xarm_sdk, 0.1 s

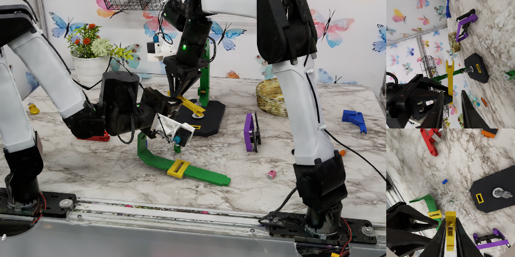R 283 28 158, 0 30 -95, 88 -46 -14, 16. L 231 18 143, 81 -56 -17, 1 31 -95, 27. Camera -722 -154 617, 87 12 -48, 14 -99 0
right.set_servo_cartesian([283.2, 27.7, 157.6, -171.5, -15.2, 59.9])
right.set_gripper_position(144)
left.set_servo_cartesian([230.6, 18.3, 143.4, -100.2, 14.7, -127.3])
left.set_gripper_position(251)

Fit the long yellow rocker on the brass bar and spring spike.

right.set_servo_cartesian([283.6, 28.0, 157.5, -171.5, -15.2, 59.9])
right.set_gripper_position(0)
left.set_servo_cartesian([232.3, 18.2, 143.4, -100.3, 14.6, -127.2])
left.set_gripper_position(245)
